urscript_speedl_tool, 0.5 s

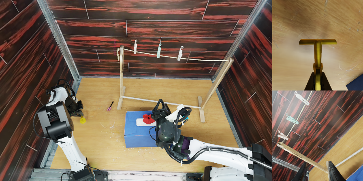R 125 564 372, 12 0 99, 57 82 -6, 40. L -355 817 454, 22 97 -2, 88 -19 43, 12. Camera 893, 0 78 63, 100 0 0

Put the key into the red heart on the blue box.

speedl(in_tool([-0.118, -0.061, -0.046, 0.35, -0.28, -0.21]), a=5) # right
rq_move(142) # right
speedl(in_tool([-0.071, 0.101, -0.054, -0.30, -0.05, -0.36]), a=5) # left
rq_move(255) # left
